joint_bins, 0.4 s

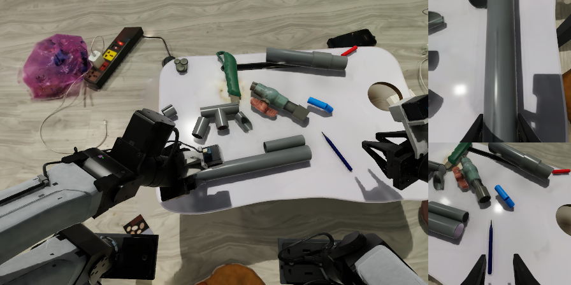R joints -49 69 36 -46 -45 -75, 223 -302 101, 63 37 -69, 51 -86 0, 33. L joints -32 72 21 -12 24 39, 170 45 22, 14 -57 -81, -97 -23 -1, 37. Camera 53 -3 556, 34 3 -94, 3 -100 -2

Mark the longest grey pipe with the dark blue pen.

128 128 128 128 128 128 92 135 103 142 85 131 135 162
